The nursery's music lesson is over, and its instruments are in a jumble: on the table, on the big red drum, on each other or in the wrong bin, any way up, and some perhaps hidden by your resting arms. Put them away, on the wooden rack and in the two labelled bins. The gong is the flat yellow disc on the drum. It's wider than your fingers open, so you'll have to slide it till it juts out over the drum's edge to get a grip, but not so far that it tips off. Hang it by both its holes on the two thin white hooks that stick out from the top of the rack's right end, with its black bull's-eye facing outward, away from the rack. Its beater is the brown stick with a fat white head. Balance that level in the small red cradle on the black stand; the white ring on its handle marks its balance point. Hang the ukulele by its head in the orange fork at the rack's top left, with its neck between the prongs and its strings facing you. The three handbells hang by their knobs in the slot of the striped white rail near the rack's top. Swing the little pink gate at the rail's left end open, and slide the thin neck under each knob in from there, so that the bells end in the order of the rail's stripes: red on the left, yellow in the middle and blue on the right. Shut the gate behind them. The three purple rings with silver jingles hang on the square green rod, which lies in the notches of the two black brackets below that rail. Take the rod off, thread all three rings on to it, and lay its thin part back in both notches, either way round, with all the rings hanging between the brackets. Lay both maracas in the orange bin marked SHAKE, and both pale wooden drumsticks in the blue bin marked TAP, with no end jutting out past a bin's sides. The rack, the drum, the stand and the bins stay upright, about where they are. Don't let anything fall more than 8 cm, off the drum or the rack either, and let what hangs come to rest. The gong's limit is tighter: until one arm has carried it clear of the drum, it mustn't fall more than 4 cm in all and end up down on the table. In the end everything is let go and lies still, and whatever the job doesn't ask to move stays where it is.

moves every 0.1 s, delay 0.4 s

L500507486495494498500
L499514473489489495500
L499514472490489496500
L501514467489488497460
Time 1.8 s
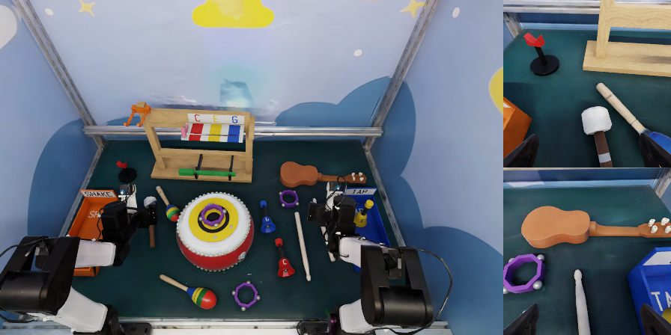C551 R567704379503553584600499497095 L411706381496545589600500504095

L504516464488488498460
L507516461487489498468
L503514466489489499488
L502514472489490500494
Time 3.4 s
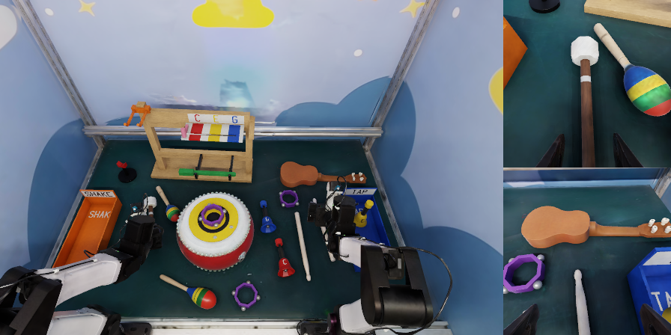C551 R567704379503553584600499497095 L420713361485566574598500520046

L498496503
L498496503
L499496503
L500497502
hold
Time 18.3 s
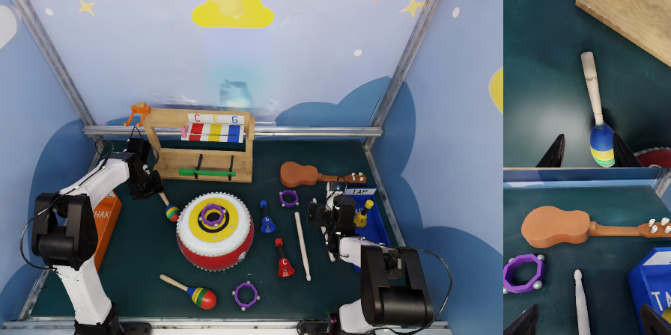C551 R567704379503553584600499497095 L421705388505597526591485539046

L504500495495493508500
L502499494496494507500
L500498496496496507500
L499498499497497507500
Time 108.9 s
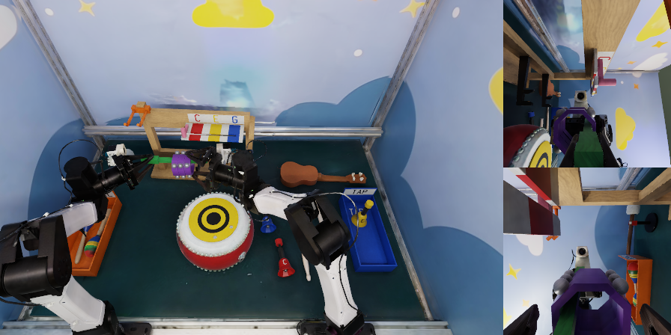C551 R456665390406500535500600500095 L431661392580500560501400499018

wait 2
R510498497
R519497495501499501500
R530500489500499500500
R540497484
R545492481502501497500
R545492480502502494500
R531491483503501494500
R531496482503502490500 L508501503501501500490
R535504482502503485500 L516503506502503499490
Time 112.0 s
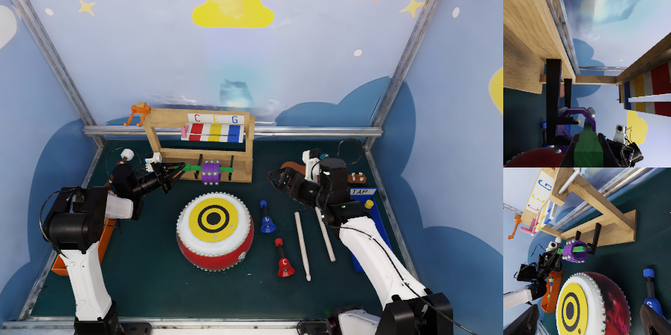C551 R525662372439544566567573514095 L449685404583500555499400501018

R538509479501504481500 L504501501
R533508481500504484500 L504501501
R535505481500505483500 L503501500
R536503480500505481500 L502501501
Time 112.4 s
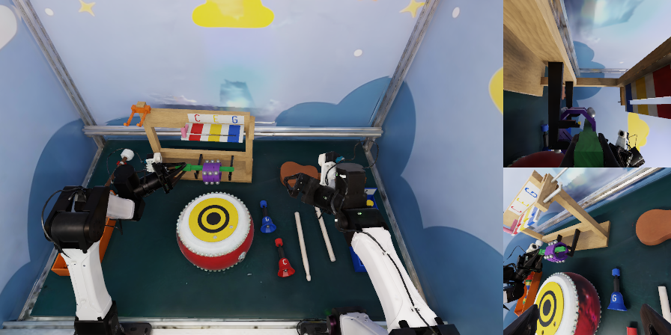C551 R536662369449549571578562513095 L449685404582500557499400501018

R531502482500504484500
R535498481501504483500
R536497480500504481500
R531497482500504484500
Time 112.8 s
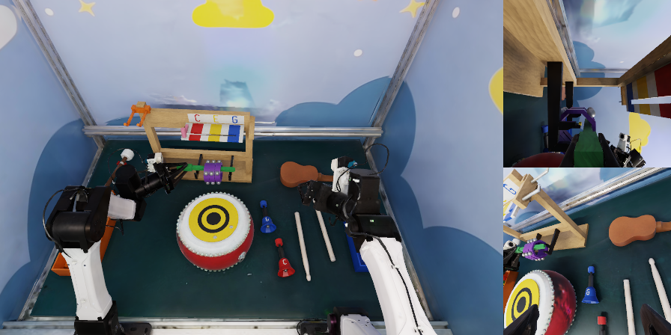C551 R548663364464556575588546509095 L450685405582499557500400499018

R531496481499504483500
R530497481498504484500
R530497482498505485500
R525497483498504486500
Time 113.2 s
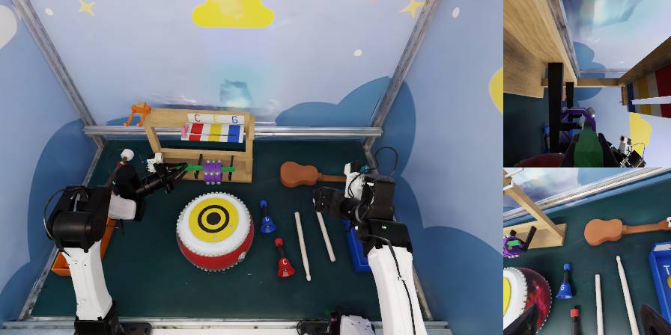C551 R559662360479560577595530503095 L450686405582499557500400499018

R520498484498503488500
R517497486498503490500
R514497488499503492500
R511497490499502494500
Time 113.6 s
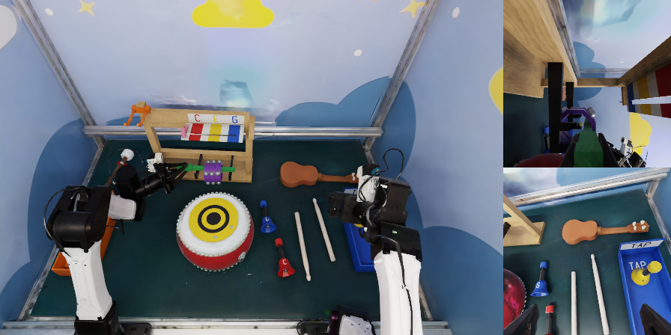C551 R569661356493563577599515497095 L450686405582499557500400499018

R508497492499501496500
R507497493500501497500
R507496493500502498500
R507496493500502498500
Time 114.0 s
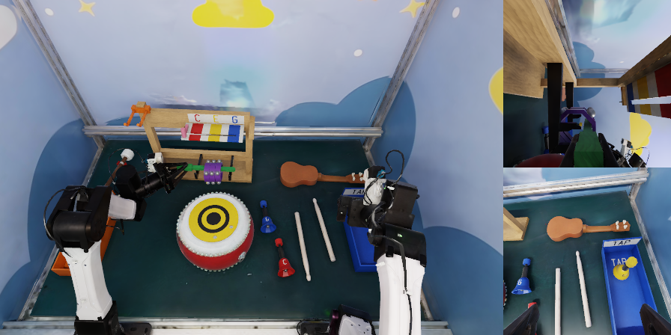C551 R574661353502565576600505494095 L450685405582499557500400499018

R507495493501502498500
R504495494
R501497495
R499497496
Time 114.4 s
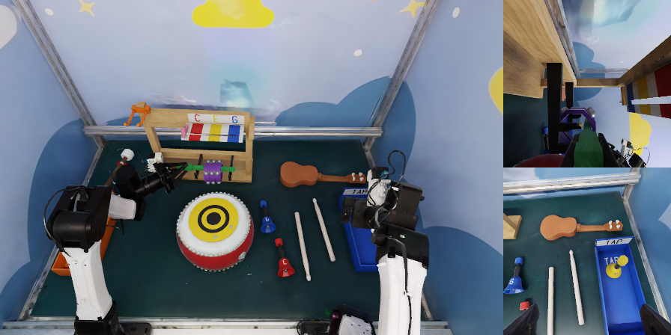C551 R577660352505565576600501492095 L450685405582499557500400498018

R499498496
R499498496
R499498496
R499498497
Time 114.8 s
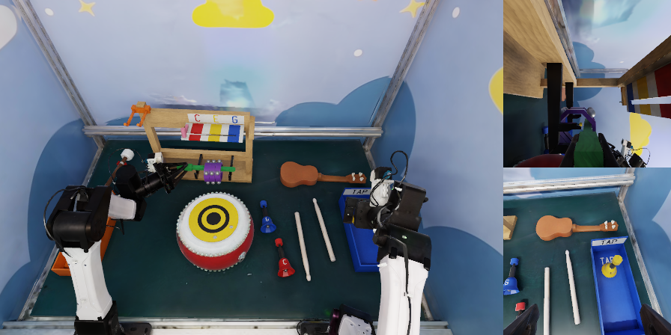C551 R579660351507565576600499491095 L450685405582499557500400498018

R499500498
hold
hold
hold
L500503500
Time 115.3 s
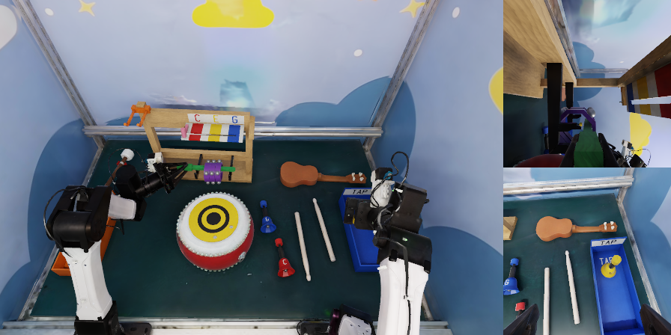C551 R579659350508564576600499491095 L450685405582499557500400498018

L500507500
L500510500
L500512500
L500510499
L500508499
L500505499
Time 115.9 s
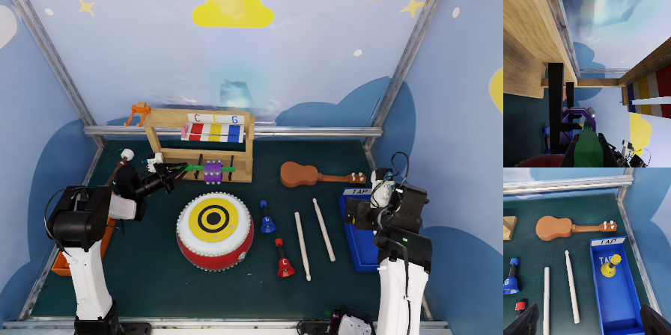C551 R579659350508564576600499490095 L450686405582499557500400499018

L500506499
L500507499
L500507499
L500505499
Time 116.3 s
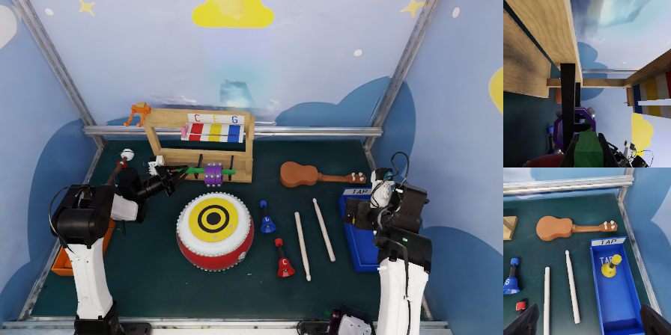C551 R579659350508564576600499491095 L450690405582500557500400500018

L500502499
hold
hold
hold
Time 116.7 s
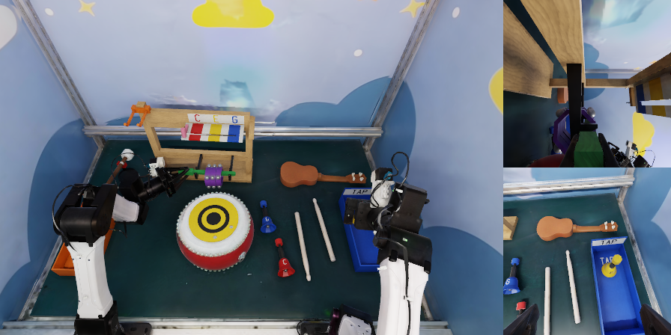C551 R579659350507564576600499491095 L450692405582500557500400500018

hold
hold
L500502499
L500502499
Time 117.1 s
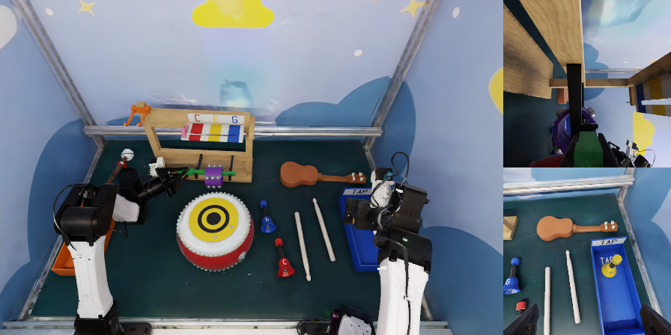C551 R579659350507564576600499491095 L450692405582499557500400498018

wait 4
R497504504496496498500 L500501499499500500534
R495508508493492496500 L500501499499500500534
R493513516489486495500 L500502499499500500527
R491514523486482493500 L500503499
R489514527486479493500 L500503499
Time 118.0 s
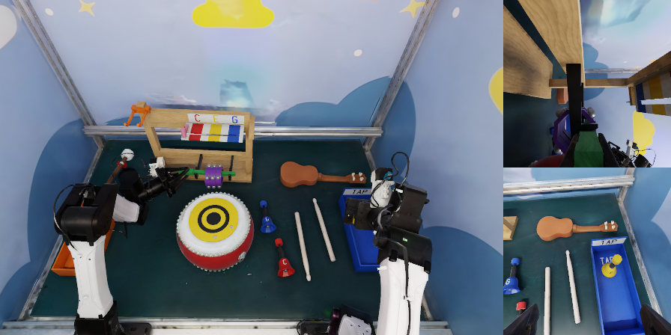C551 R579659350507564576600499491095 L450692405582499557500400498021

R487513528487478492500 L500504499
R487513526488477492500 L494502495
R487512528489476492500 L487501491500501500500
R487514529489476492491 L480500487
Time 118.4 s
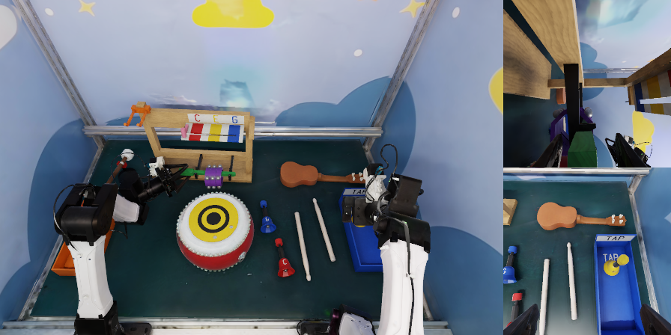C551 R578665355501573568600496502095 L450691405582498557500400497050

R486517529489475493491 L476495486
R485518529490474493494 L473493487503499501500
R485518529490474493500 L476490489503499501500
R484519530491473493500 L485486492504500501500
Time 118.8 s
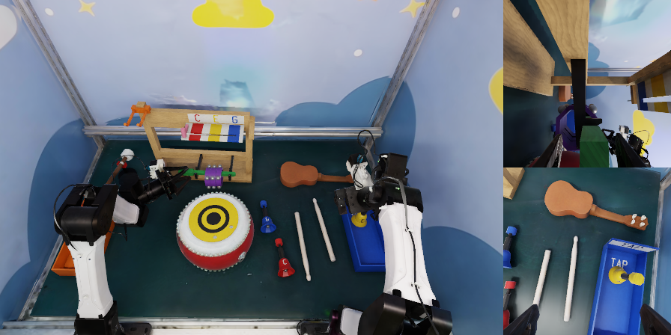C551 R575670364494582558597492521095 L450693404582499557500400499050

R484520530492473493500 L492485496505500501500
R484521530493473493500 L496486498505501501500
R484523530493472494500 L496488499505500501500
R484523532495472494500 L496488499505500501500
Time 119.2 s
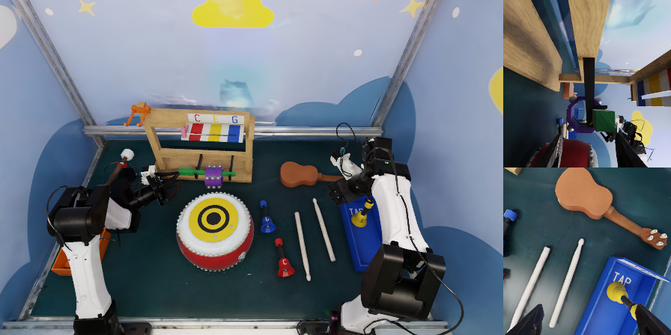C551 R573677374487588546589490544086 L443696400582501558499400503050

R484524532495472494500 L496488500504500501500
R486518518496479496500 L496489500504500501500
R485518518497479496500 L497493500
R485519521498477496500 L498498500
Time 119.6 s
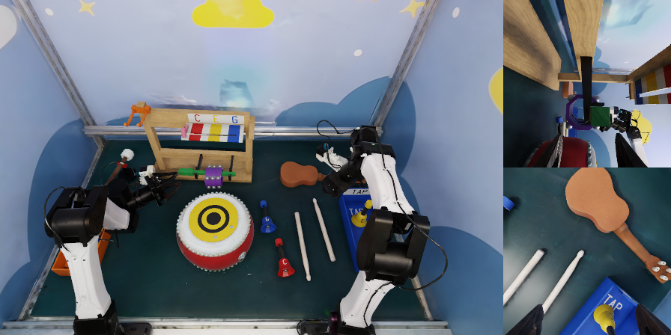C551 R569684388483592535573487568086 L442695399582501557499400502050

R487515519498481497500
R486522521498480497500
R485525521498478496500
R487518517498482497500
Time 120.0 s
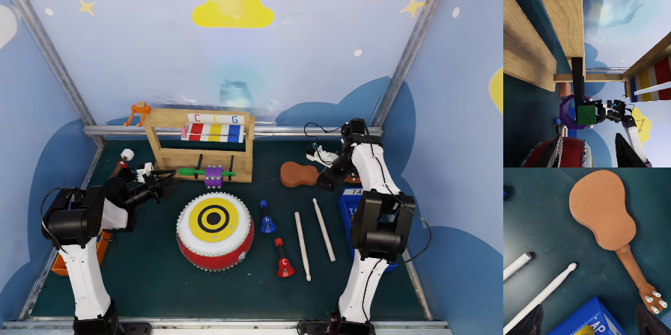C551 R567690397481593530556485581086 L441692399582499557500400498050

R486521516499481497500
R486521513499482497500
R487519516499482497500
R487521514499484498500
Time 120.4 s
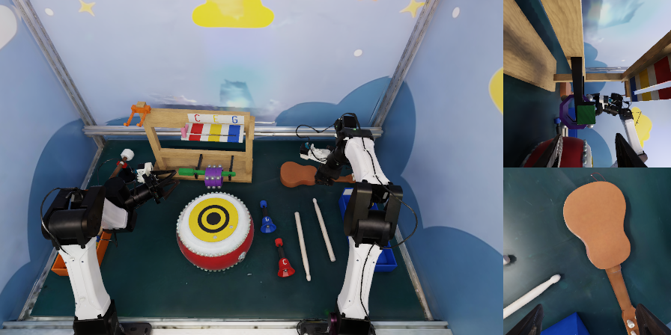C551 R565695406480594529540481590086 L441692399582499557500400498050

R487520509498485498500
R488519504497487499500
R489515504497489499500
R490514502497491499500
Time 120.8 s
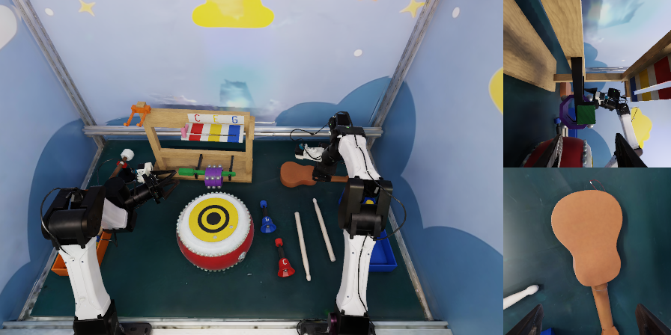C551 R563699414480593530525476594086 L441692399582499557500400498050

R490514500496492500500
R490515499496493500500
R490515501496494500500
R490515499496495500500
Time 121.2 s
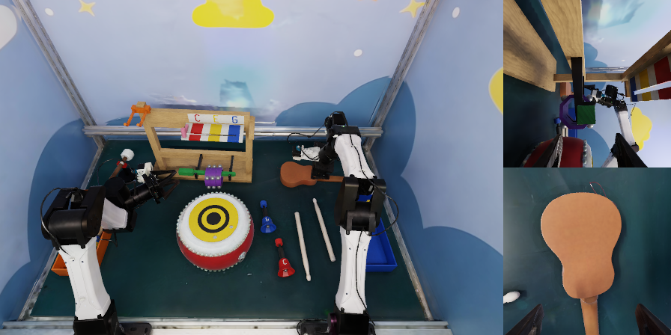C551 R562702418479593530515473595086 L441692399582499557500400498050

R490513497496496501500
R491512495496497501500
R492511495496497501500
R492511494495497501500
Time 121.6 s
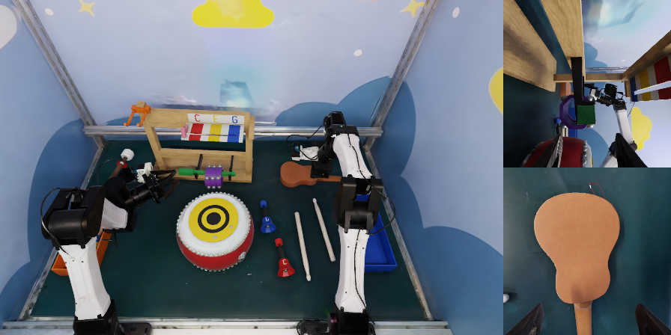C551 R561704420479593530511472595086 L441692399582499557500400498050

R493511493495497501500
R493511494495497501500
R493510495496498501500
R495506496497499501500
R497502497
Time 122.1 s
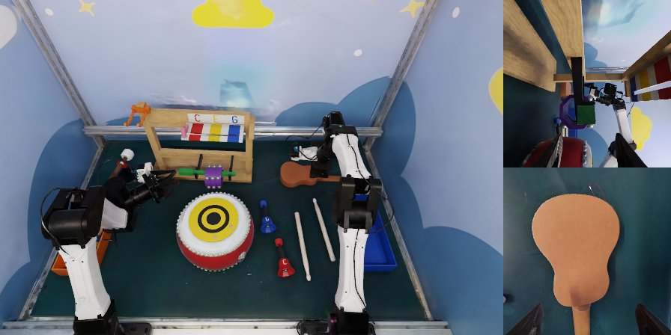C551 R561704420479593530509472595086 L441692399582499557500400498050

hold
hold
hold
hold
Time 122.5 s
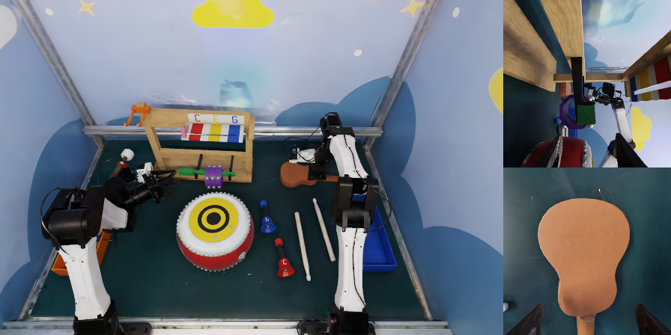C551 R559707419478594526507475597086 L441692399582499557500400498050

R499507504
R497514507501500500500
R496521509
R495524510
R495523508
R495521506
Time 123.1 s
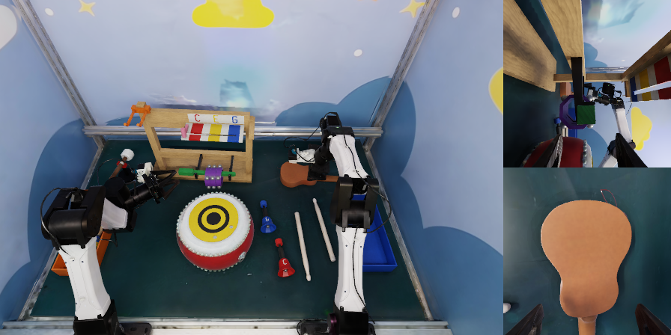C551 R559707419477594526507475597086 L441692399582499557500400498050

R496518504
R497517504
R498514503
R498514503
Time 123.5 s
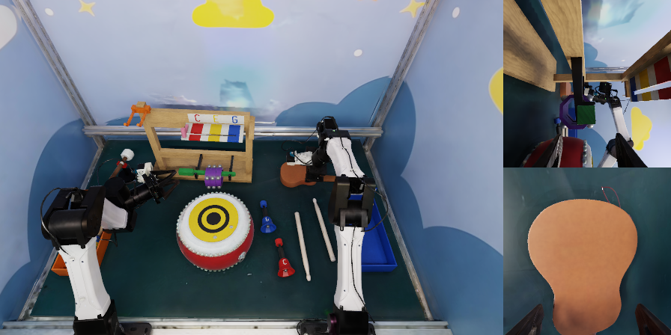C551 R557712421477594526506475597086 L441692399582499557500400498050

R498515501498501500500
R497517501
R498515501
R498509502
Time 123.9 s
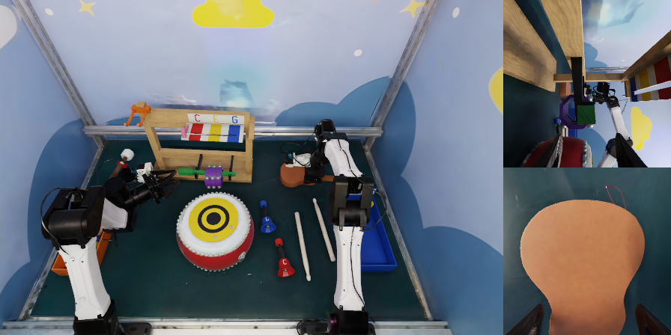C551 R557715421477594526506475597086 L441692399582499557500400498050

R499503502
R499503502
R499503502
R499503502
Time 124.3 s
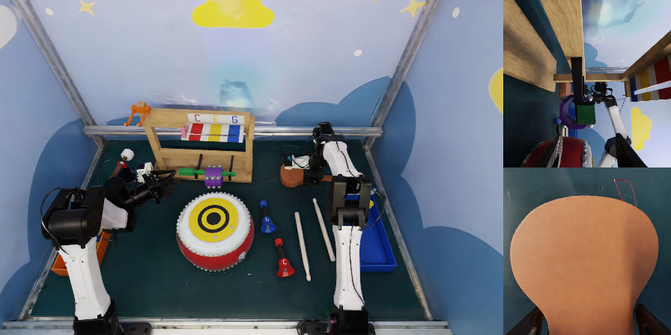C551 R556719422477594524506476597086 L441692399582499557500400498050

R499503502
R500503501
R501503500
R501503499
R501503499
R501503498
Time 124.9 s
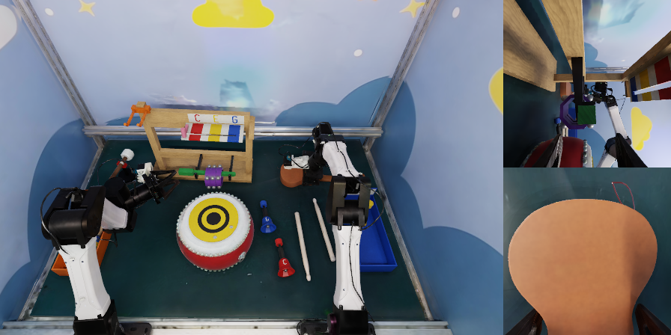C551 R556719422477594525506476597086 L441692399582499557500400498050

R501503498
hold
hold
hold
hold
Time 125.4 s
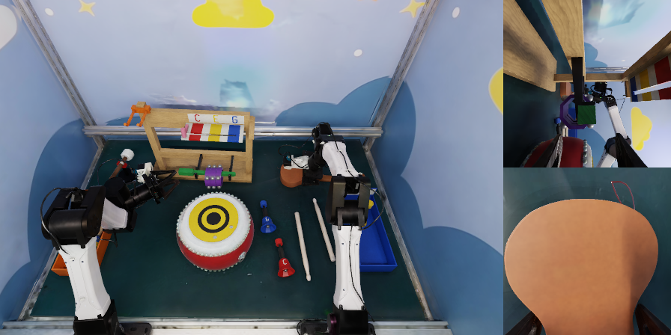C551 R556719422477594525507476597086 L441692399582499557500400498050

R501500500500500500460
R501499500500500500460
R501499499500500500460
R501499499500500500460
R501500499500500500460
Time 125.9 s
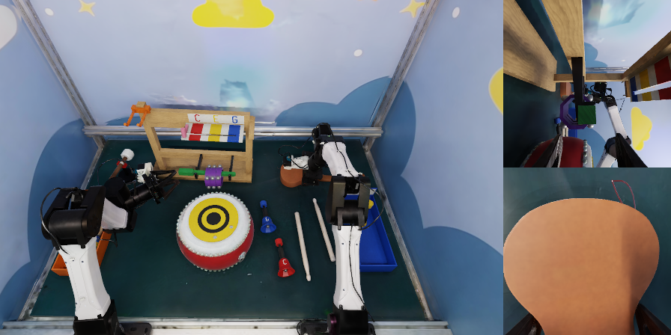C551 R556720422477594525507476597083 L441692399582499557500400498050

R500493496499500500490
R500486492498500500490
R500479491
R500472489
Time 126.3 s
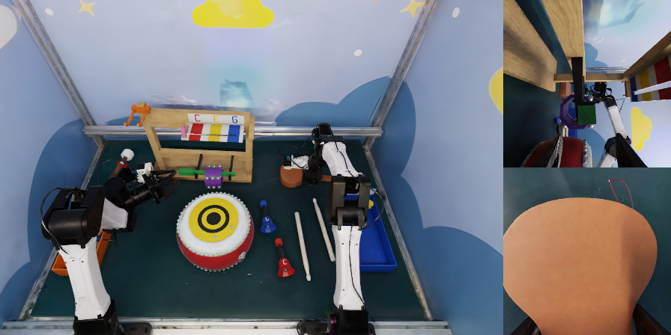C551 R556720422477594525507476597081 L441692399582499557500400498050

R500465490
R500459493501500500490
R501461498503500500490
R501464503505500500490
R501464506507500500490
R501464508508500500490
R501466508508500500490
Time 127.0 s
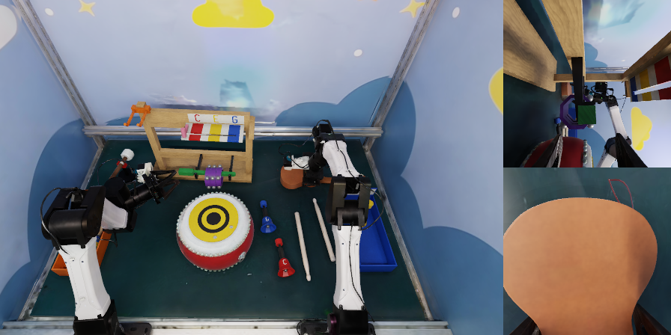C551 R556718419477595520507481598081 L441692399582499557500400498050

R501466508508500500490
R500468508508500500490
R500474507506500500490
R500486505504500500490
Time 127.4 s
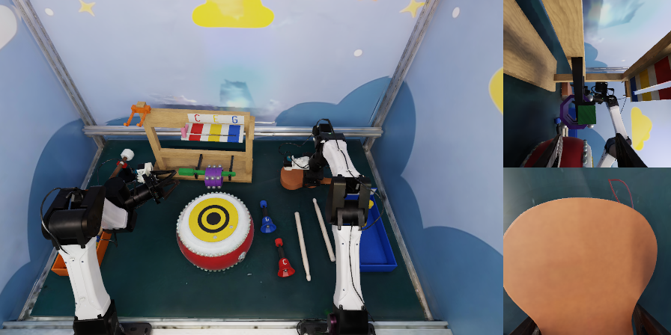C551 R555718418477595518507483598081 L441692399582499557500400498050

hold
R500508498
R500509498
R500509498
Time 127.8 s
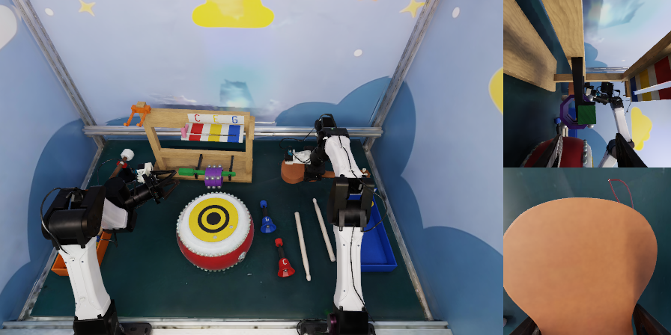C551 R556709420477594525507476597081 L441692399582499557500400498050

R500509498
R500508498
R500506499
R500504500
R500504500
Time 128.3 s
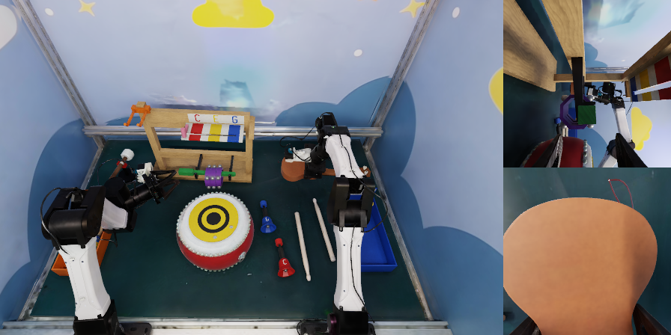C551 R556708420477594526507475597081 L441692399582499557500400498050

R500504500
R494494492499501498490 L505499494505502504500
R488484485499503496490 L509498489510503508500
R481472479500504496490 L511496485514504511500
R474455480504504496490 L513492483516505512500
R472445482506504497490 L513486483518505512500
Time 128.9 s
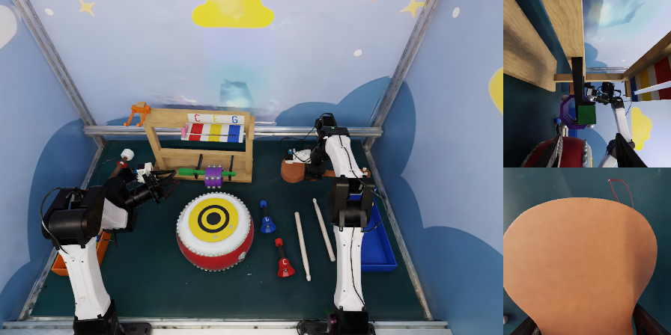C551 R556709420477594525507476597081 L441692399582499557500400498050

R481456488506504498490 L513484486515505509500
R483464486504506501490 L514485486515506509500
R483472480501508504490 L515487486515506509500
R478471476501509505490 L515487484516506510500
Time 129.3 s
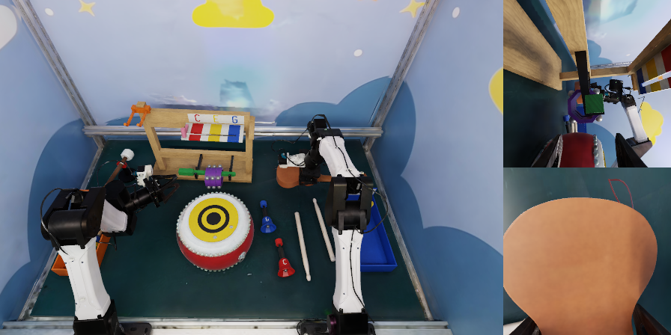C551 R549706413480596521508480598081 L442694396582501557508401490050

R480469482502508505490 L514487486513505508500
R475463483503510510490 L515485485515505509500
R474463482502512514490 L516485484518505510500
R477469481500512515490 L515486485517505510500
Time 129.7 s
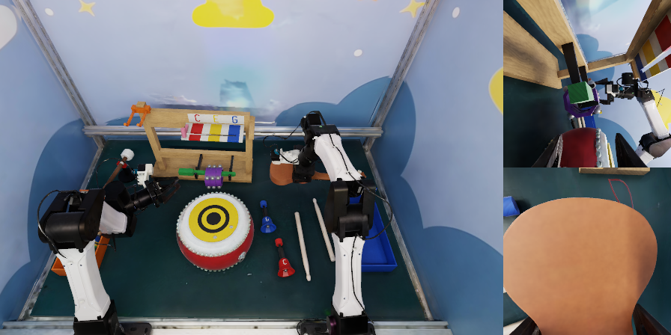C551 R543697407480595523512479597081 L444692393584501554515404477050

R473468482499513518490 L516485484520506511500
R470467482499514520490 L517483483522506512500
R469467480497515523490 L519483480525507513511
R469466480496516524490 L520482479526507513511
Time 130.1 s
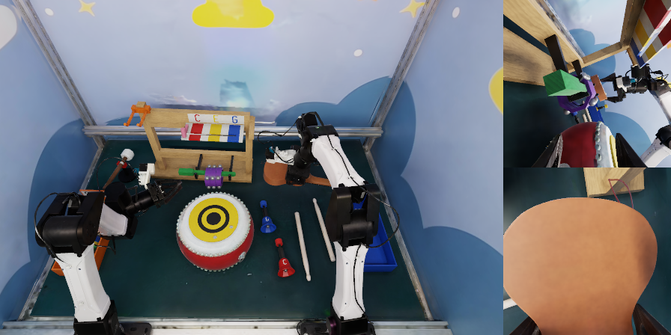C551 R537690400477594525522480596081 L447690389586501551522409465050

R469464482496516525490 L519483480527507513506
R469465482495515526490 L518483480527506513500
R468466481493514526490 L518483481527506513500
R468466481492514526490 L518483480528506513500
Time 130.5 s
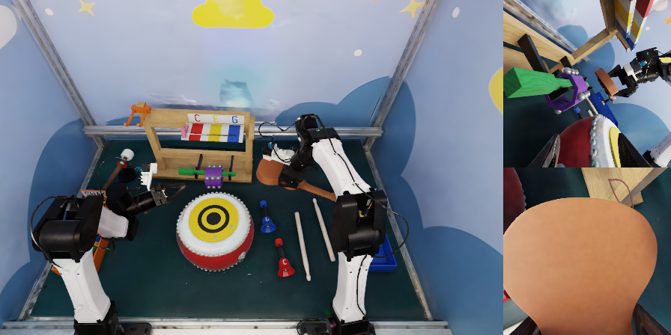C551 R530684393466591524538489592081 L450687385588500548529420447058

R468465481491513526490 L518484481528506512500
R469465481491512527490 L517485480527506512500
R469464480490511527490 L517486480527506511500
R470464480489510527490 L517484480528506511500
